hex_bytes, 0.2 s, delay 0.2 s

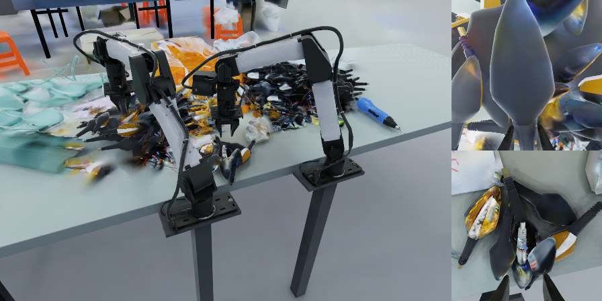R 5 569 875, 1 100 9, 99 -2 12, 31. L -365 537 995, -6 98 20, 95 0 30, 20. Camera 678, 0 59 81, 100 -1 0

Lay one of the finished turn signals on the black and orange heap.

805802804800800800AD47FB801805800800800FFF
